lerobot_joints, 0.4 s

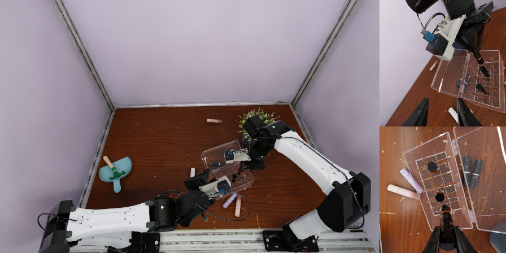R joints 28 88 79 -74 -15 -68, 247 -139 150, -1 28 -96, 100 7 1, 18. L joints -80 62 42 -5 -45 24, 172 7 231, 81 -51 -30, -56 -52 -64, 37. Camera -115 67 868, 63 1 -78, -1 -100 -2
{"right_j1.pos": 27.6, "right_j2.pos": 87.8, "right_j3.pos": 79.4, "right_j4.pos": -74.1, "right_j5.pos": -15.3, "right_j6.pos": -68.1, "right_grip.pos": 20, "left_j1.pos": -80.0, "left_j2.pos": 62.3, "left_j3.pos": 42.1, "left_j4.pos": -4.9, "left_j5.pos": -45.0, "left_j6.pos": 23.5, "left_grip.pos": 41}

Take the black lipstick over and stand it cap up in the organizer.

{"right_j1.pos": 28.2, "right_j2.pos": 88.4, "right_j3.pos": 77.8, "right_j4.pos": -73.7, "right_j5.pos": -13.7, "right_j6.pos": -68.0, "right_grip.pos": 0, "left_j1.pos": -80.4, "left_j2.pos": 61.4, "left_j3.pos": 40.8, "left_j4.pos": -7.1, "left_j5.pos": -46.6, "left_j6.pos": 21.9, "left_grip.pos": 42}
